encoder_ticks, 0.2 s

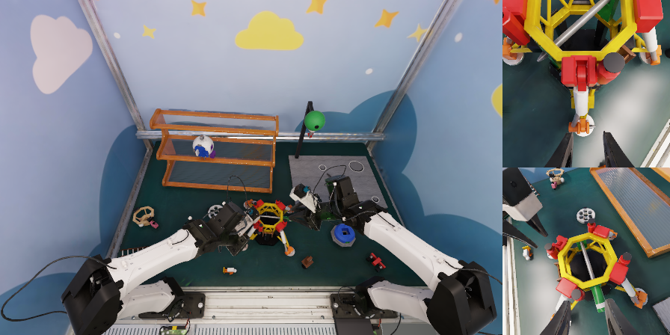R joints 24 68 47 -27 -35 -27, 244 -86 181, 26 74 -62, 92 -38 -8, 33. L joints -47 67 40 -29 4 2, 189 82 113, 33 -46 -82, -78 -62 3, 31. Camera -138 74 882, 64 -2 -77, 0 -100 2
2322,2817,2588,1740,1646,1737,33,1513,2806,2498,1721,2096,2072,31

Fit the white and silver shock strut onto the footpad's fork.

2187,2971,2657,1525,1397,1475,33,1513,2808,2514,1710,2097,2072,32
